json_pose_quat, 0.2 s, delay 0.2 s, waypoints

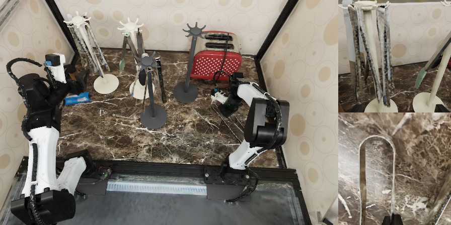R 297 -318 43, 4 1 -100, 64 -77 2, 3. L 301 310 322, 96 -25 -14, -25 -97 1, 73. Camera -158 -40 862, 48 0 -88, 4 -100 2
{"right": {"position": [0.297, -0.318, 0.043], "rotation": [0.001, 0.939, 0.342, 0.021], "gripper": 0.003}, "left": {"position": [0.301, 0.310, 0.322], "rotation": [0.085, 0.750, -0.093, 0.650], "gripper": 0.073}}

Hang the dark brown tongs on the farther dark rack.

{"right": {"position": [0.297, -0.288, 0.151], "rotation": [0.038, 0.944, 0.302, 0.125], "gripper": 0.000}, "left": {"rotation": [0.084, 0.751, -0.092, 0.648], "gripper": 0.072}}
